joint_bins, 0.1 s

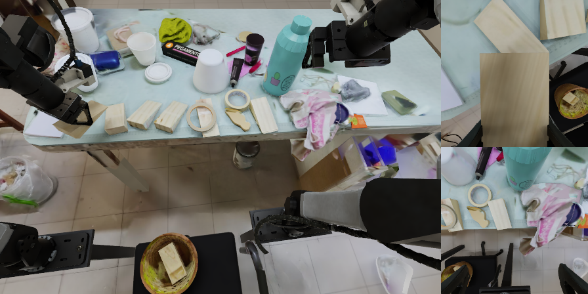R joints -13 77 97 -85 -5 -11, 270 -357 298, 43 -1 -90, -2 -100 0, 93. L joints -13 93 74 -63 5 17, 307 224 121, 11 -10 -99, -51 -86 3, 57. Camera -43 -80 580, 45 -10 -89, -12 -99 6

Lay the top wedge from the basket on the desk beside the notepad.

128 128 128 128 128 128 255 131 131 129 132 127 120 114
